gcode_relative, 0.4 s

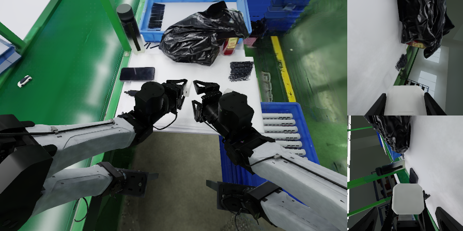R 314 -20 126, 78 53 -34, -39 -2 -92, 82. L 342 24 111, 80 -50 -34, 37 -4 93, 53. Camera 58 2 549, 37 10 -93, 12 -99 -6

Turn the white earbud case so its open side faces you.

T1 G91 G1 X-0.2 Y0.0 Z-0.4 A-0.1 B-0.1 C0.0 S80.2
T2 G91 G1 X0.0 Y0.0 Z0.2 A0.0 B0.1 C0.3 S45.9
